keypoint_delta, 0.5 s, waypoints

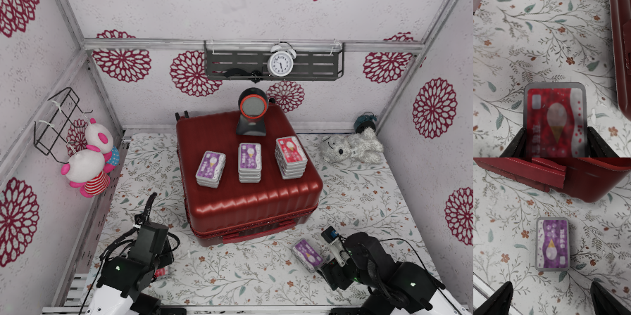R 269 773 260, -35 81 47, 80 0 60, 80. L -224 776 292, -13 82 56, 95 -6 30, 59. Camera 879, 1 77 64, 100 -1 0

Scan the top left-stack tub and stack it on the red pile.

R500500500497500497504500503 L500544489480508489501500492
